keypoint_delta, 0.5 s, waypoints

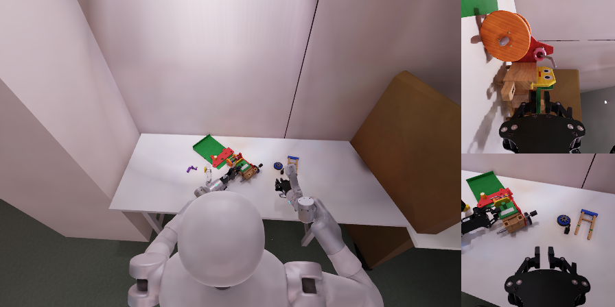R 228 936 586, -19 51 84, 98 1 22, 14. L 34 1043 737, 76 -3 66, -1 -100 -2, 13. Camera 1109, -1 78 63, 100 1 0

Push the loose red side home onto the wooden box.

R500500500504500501496500499 L457482499512515488496525499
